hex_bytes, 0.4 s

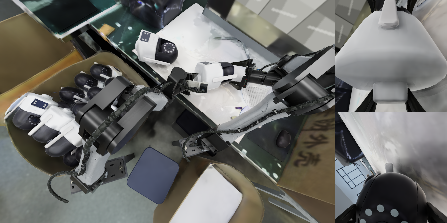R 388 482 352, -67 55 50, 18 77 -61, 91. L 199 493 314, 79 27 55, 18 76 -63, 41. Camera 558, 12 96 27, 99 -12 0

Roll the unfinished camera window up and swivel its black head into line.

7AF8797885257FB9C81A58B08957C99617F7B2CBC3
